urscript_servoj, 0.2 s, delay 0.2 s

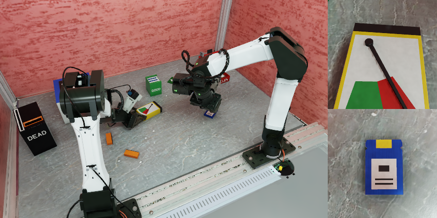R joints 45 95 63 -65 30 103, 244 -184 85, 28 -43 -86, -84 -55 0, 67. L joints -16 119 54 18 49 39, 383 65 21, 23 -85 -48, -97 -26 -1, 60. Camera -322 261 701, 68 -30 -67, -41 -91 -1
servoj([0.7803, 1.6660, 1.1077, -1.1283, 0.5314, 1.8016]) # right
rq_move(73) # right
servoj([-0.2744, 2.0769, 0.9490, 0.3184, 0.8513, 0.6791]) # left
rq_move(92) # left

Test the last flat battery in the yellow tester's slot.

servoj([0.6786, 1.6854, 0.9993, -0.9427, 0.5347, 1.6823]) # right
rq_move(71) # right
rq_move(117) # left
